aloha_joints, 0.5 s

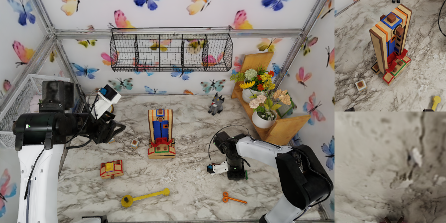R joints 21 97 55 -57 15 -58, 230 -244 22, -5 -30 -95, 99 -11 -2, 35. L joints 1 72 104 -83 36 35, 249 215 387, 54 -55 -64, -71 -70 0, 53. Camera -120 62 867, 65 0 -76, -1 -100 0
[0.024, 1.264, 1.819, -1.442, 0.620, 0.602, 0.56, 0.369, 1.701, 0.955, -0.988, 0.266, -1.010, 0.38]

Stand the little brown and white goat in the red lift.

[0.024, 1.264, 1.819, -1.442, 0.620, 0.602, 0.57, 0.371, 1.693, 0.942, -0.973, 0.283, -0.996, 0.37]
